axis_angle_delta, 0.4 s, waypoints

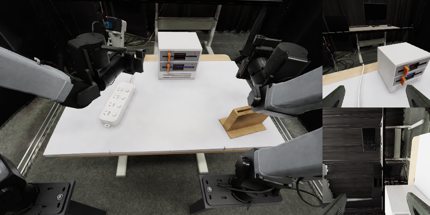R 378 -383 205, 98 -20 -1, -1 1 -100, 91. L 393 23 201, 92 -37 -8, -37 -93 0, 91. Camera -70 -50 465, 63 -5 -78, -5 -100 2

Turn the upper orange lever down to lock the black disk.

right position: 0.0 0.0 0.0; gripper: 9.2
left position: 0.1 0.3 0.1; rotation: -0.04 -0.15 0.99 0.7; gripper: 9.2
